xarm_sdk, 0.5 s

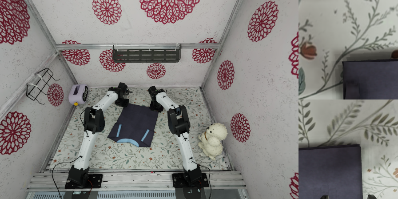R 472 -134 37, 18 -4 -98, -28 -96 -1, 37. L 535 132 24, 26 -7 -96, -28 -96 -1, 11. Camera -130 -67 875, 65 -1 -76, -1 -100 0
right.set_servo_cartesian([472.2, -134.1, 37.2, -179.2, -10.7, -16.7])
right.set_gripper_position(337)
left.set_servo_cartesian([534.9, 132.4, 24.3, -179.6, -15.7, -16.2])
left.set_gripper_position(103)

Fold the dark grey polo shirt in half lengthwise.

right.set_servo_cartesian([469.7, -135.5, 7.5, -180.7, -9.0, -15.5])
right.set_gripper_position(183)
left.set_servo_cartesian([534.9, 132.4, 24.1, -179.6, -15.6, -16.2])
left.set_gripper_position(0)
